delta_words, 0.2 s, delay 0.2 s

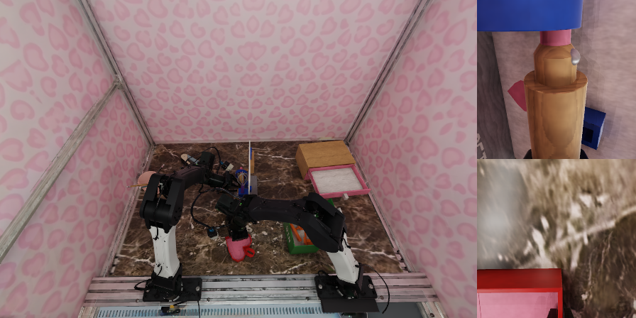R -39 850 298, -24 97 -8, -28 0 96, 4. L -9 777 480, 88 47 -2, 47 -88 0, 27. Camera 873, -1 77 64, 100 2 0

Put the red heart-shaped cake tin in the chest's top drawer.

R left 1 up 1 tipaway 0 close 4 L down 1 tipaway 0 close 10
